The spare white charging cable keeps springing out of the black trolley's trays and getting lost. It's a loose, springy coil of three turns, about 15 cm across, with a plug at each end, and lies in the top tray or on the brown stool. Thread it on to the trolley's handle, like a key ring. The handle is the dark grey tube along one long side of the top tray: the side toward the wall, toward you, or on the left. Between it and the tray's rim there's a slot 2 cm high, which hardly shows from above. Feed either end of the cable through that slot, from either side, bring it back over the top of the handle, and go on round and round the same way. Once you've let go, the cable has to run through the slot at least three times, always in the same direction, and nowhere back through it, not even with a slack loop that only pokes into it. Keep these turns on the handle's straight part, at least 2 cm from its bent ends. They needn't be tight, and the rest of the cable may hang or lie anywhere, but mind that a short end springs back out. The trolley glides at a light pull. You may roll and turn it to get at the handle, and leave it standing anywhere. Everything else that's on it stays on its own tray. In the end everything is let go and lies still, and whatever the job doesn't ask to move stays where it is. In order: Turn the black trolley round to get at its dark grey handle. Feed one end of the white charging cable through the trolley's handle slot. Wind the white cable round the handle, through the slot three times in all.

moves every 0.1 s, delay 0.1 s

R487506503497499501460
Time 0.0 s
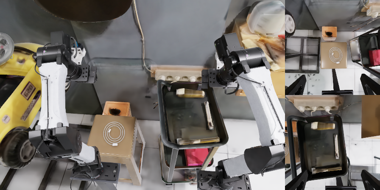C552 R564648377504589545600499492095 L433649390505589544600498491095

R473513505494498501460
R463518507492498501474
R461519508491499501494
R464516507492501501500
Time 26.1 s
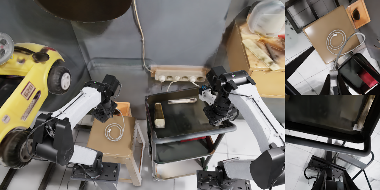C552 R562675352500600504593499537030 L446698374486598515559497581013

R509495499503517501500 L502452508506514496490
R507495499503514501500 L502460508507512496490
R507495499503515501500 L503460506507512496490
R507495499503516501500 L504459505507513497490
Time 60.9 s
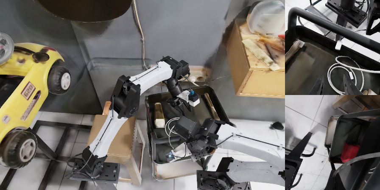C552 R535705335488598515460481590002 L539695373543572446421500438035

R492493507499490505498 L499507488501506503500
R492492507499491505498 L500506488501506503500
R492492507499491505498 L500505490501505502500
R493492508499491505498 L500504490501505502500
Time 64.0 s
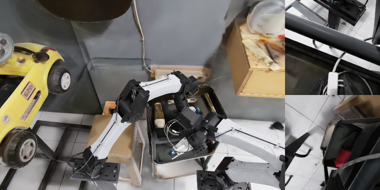C552 R534703339481598512450480584002 L543709360532575442415496447035

L504494499502498497500
L504491501502498497500
L503490501501498497500
L502490501501498498500
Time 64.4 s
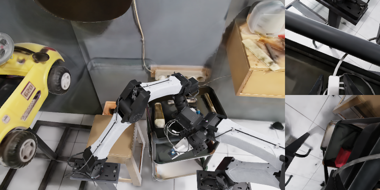C552 R534703339481598512450480584002 L543710360532575442415496447035

L502490501501498498500
L501490501501499498500
L501490500
L501493500
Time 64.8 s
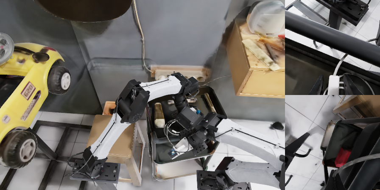C552 R534703339481598512450480584002 L543708360534575443416497446035

L501497500
hold
hold
hold
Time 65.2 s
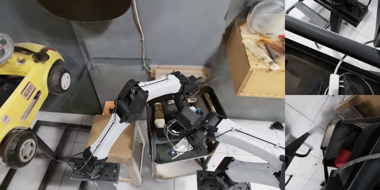C552 R534703339481598512450480584002 L544707360534575444416498446035

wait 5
L500501499500500500465
L500501499500500500465
L500501500500500500486
L500502500500500500489
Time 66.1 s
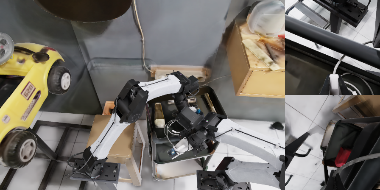C552 R534703339482598512450480584002 L544707360534575444416498446013

L500502500500500500489
L500501500500500500489
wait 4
R501500496500500500515
R501500492500500500515
R504489489500501500512
R507477487
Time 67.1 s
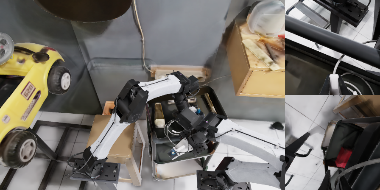C552 R534703337482598511450481584016 L544707360535575444416499446013

R511464490498508499514 L496497505499492499490
R513454493496515498513 L493492511499485499490
R511463496495514498507 L494488511499485498490
R516468495494518496500 L498474520501481495490
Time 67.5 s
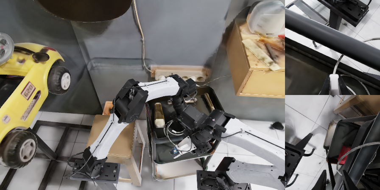C552 R536692335482598511457482589029 L541709359537575445420494440013

R521470494492521495500 L498472524501478494490
R522468496494525496500 L497468523500475493490
R522469499496527497500 L499463525500473492490
R524477499498527497500 L505454524502472492490
